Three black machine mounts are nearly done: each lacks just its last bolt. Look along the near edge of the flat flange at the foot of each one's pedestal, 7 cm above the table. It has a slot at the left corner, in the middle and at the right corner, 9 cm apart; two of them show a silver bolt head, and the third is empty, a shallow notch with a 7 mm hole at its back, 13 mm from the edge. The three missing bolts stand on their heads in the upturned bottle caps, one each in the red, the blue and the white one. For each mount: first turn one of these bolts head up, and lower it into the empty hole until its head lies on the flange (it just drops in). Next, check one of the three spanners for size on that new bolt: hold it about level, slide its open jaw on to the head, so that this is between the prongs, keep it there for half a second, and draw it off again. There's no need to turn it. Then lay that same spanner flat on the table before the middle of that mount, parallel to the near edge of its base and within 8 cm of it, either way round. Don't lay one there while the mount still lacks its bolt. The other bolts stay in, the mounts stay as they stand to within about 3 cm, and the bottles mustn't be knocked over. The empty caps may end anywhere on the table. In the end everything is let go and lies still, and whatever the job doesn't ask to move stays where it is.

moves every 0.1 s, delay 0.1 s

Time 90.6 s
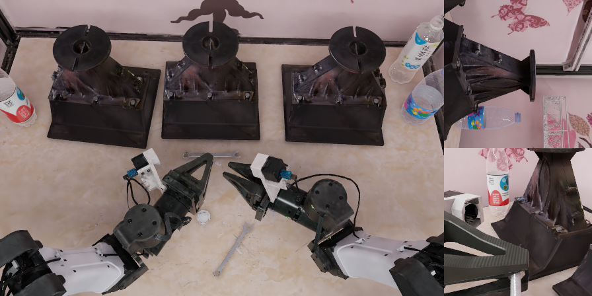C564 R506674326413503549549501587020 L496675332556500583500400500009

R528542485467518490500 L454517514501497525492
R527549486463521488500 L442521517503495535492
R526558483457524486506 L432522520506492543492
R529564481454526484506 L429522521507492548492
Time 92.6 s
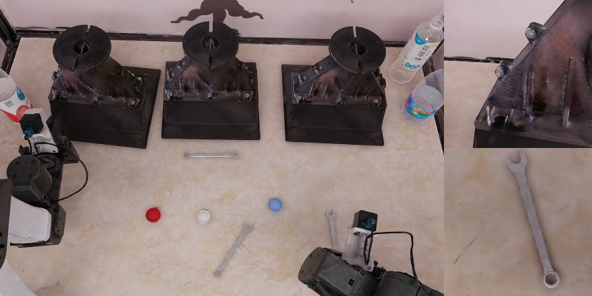C564 R559693288508586550597505476038 L413691362491511599600500509009

R512498499501503495500 L500499502
R511498500501503495500 L500499502
R509498500501502496500
R506498500
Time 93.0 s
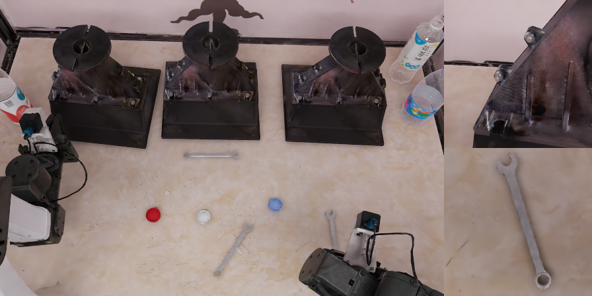C564 R561693288511586551597503474038 L413691363492510599600500508009

R504499500
hold
hold
hold
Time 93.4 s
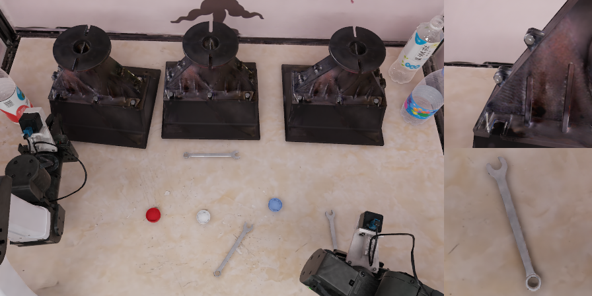C564 R562693288514585551596500473038 L413691363493509599600500507009

hold
R494509521512501503500 L495502519497500499492
R489518542525503506500 L489504538496500499492
R493533549529503503500 L486501548497500499492
R496538549529501501500 L486504545496500499492
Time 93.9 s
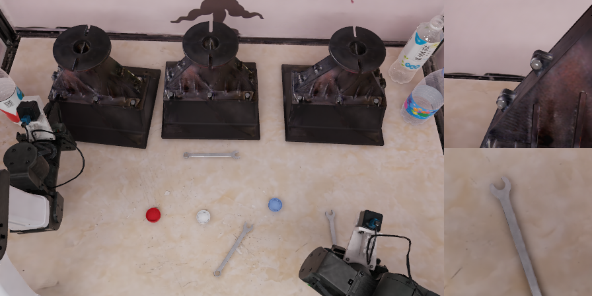C564 R562697293515579559596504471038 L411688371492507599600500508009

R496534540523499500500 L491512529496501499492
R496532531517498499500 L493516518497501499492
R495524521511497499500 L495522507496501499492
R496520514506496499500 L497521503496500499492
